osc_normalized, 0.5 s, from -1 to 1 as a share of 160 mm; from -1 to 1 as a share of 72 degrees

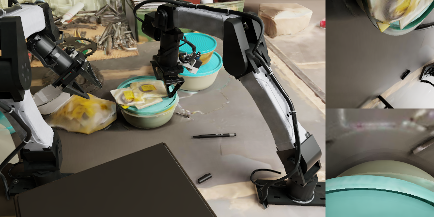R 339 31 96, 3 9 -100, -90 -42 -6, 87. L 186 223 175, 2 -65 -76, 17 -74 65, 42. Camera -527 -4 643, 80 4 -59, 5 -100 0

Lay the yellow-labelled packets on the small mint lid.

[-0.002, 0.004, 0.000, -0.006, -0.003, -0.001, -1.00, 0.000, 0.000, 0.000, 0.000, 0.000, 0.000, 0.07]
